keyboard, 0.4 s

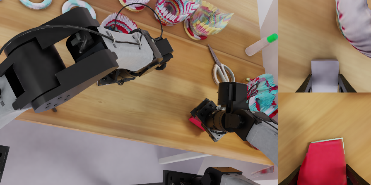R 552 696 224, 26 93 27, 71 0 -71, 70. L 216 696 322, -8 97 25, 95 0 31, 45. Camera 710, 40 85 34, 91 -42 0

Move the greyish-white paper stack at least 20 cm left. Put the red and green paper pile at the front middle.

R> x9 L> w1 x9
